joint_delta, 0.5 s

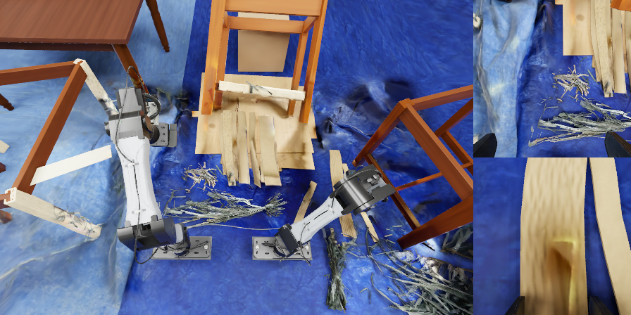R joints -63 123 55 -6 -28 -58, 239 -472 15, 52 0 -85, -1 -100 -1, 55. L joints 13 77 98 -83 5 11, 276 228 398, 47 1 -88, 1 -100 0, 92. Camera -180 -21 1079, 49 1 -87, 1 -100 0

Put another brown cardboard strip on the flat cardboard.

R605308454433535608484
